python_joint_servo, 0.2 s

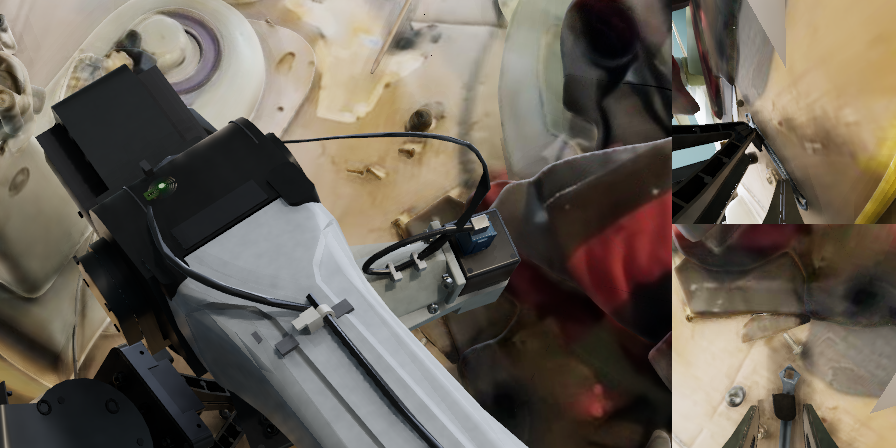R joints 57 134 108 -67 16 104, 276 37 24, 21 -18 -96, -72 -70 -2, 32. L joints -53 94 18 36 -18 73, 241 71 13, 68 -41 -61, -55 26 -79, 0. Camera 62 -56 808, 34 14 -93, 39 -92 0
right.servo_j([1.002, 2.339, 1.893, -1.167, 0.277, 1.809])
right.gripper.move(0.032)
left.servo_j([-0.932, 1.635, 0.314, 0.628, -0.310, 1.268])
left.gripper.move(0.000)

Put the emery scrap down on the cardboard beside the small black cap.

right.servo_j([1.004, 2.371, 1.877, -1.167, 0.278, 1.829])
right.gripper.move(0.033)
left.servo_j([-0.924, 1.629, 0.325, 0.582, -0.287, 1.277])
